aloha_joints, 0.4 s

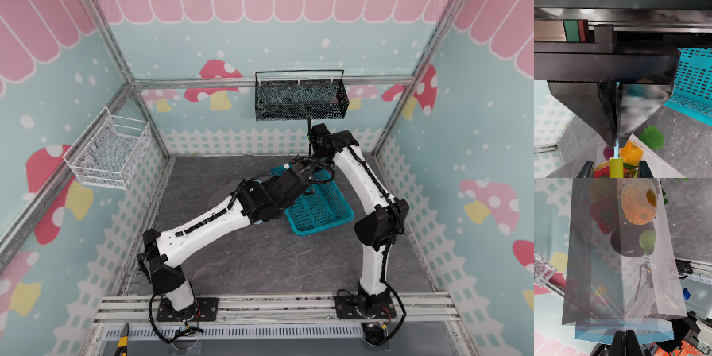R joints 22 115 128 -86 -56 61, 326 -25 296, -17 83 -54, -58 -52 -62, 1. L joints -61 97 105 -58 -40 16, 297 -9 310, 79 -12 -59, -56 -52 -64, 30. Camera -132 34 876, 63 -1 -77, -1 -100 0
[-1.069, 1.696, 1.831, -1.007, -0.693, 0.281, 0.32, 0.381, 2.013, 2.226, -1.505, -0.980, 1.061, 0.02]

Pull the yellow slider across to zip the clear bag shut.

[-1.055, 1.672, 1.806, -0.997, -0.659, 0.300, 0.33, 0.381, 2.014, 2.226, -1.505, -0.980, 1.061, 0.00]
